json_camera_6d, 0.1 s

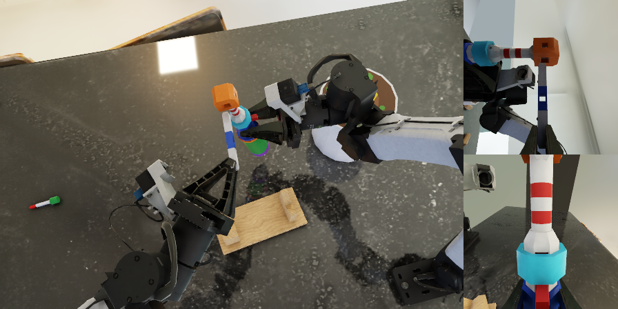R 23 -53 699, -99 17 3, -15 -94 31, 30. L -4 18 562, 48 -87 12, -26 -27 -93, 10. Camera 844, -8 -38 -92
{"right": {"position": [0.023, -0.053, 0.699], "rotation": [-0.084, -0.301, -0.950, -0.150, -0.939, 0.311], "gripper": 0.030}, "left": {"position": [-0.004, 0.018, 0.562], "rotation": [-0.836, -0.418, 0.355, -0.258, -0.270, -0.928], "gripper": 0.010}}

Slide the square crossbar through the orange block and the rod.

{"right": {"position": [0.023, -0.053, 0.698], "rotation": [-0.084, -0.300, -0.950, -0.150, -0.939, 0.310], "gripper": 0.000}, "left": {"position": [-0.002, 0.013, 0.560], "rotation": [-0.832, -0.421, 0.360, -0.268, -0.263, -0.927], "gripper": 0.000}}
